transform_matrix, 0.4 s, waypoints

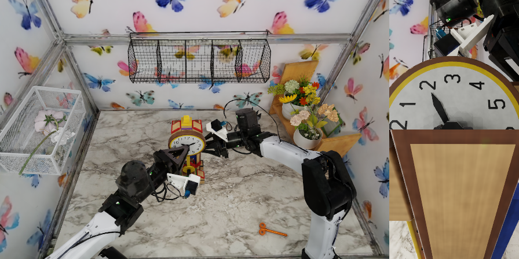R 374 35 195, -4 96 -26, 100 3 -1, 31. L 282 90 301, 74 -67 0, 0 0 -100, 14. Camera -120 62 867, 65 0 -76, -1 -100 0
right matrix: 0.000 0.999 -0.036 0.374 0.261 0.034 0.965 0.035 0.965 -0.010 -0.260 0.195; gripper: 0.031
left matrix: -0.671 -0.001 0.742 0.282 -0.742 -0.004 -0.671 0.090 0.003 -1.000 0.002 0.301; gripper: 0.014

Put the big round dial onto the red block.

right matrix: 0.007 1.000 -0.027 0.376 0.261 0.024 0.965 0.033 0.965 -0.014 -0.261 0.195; gripper: 0.016
left matrix: -0.671 0.001 0.742 0.285 -0.742 -0.008 -0.671 0.089 0.005 -1.000 0.006 0.303; gripper: 0.000
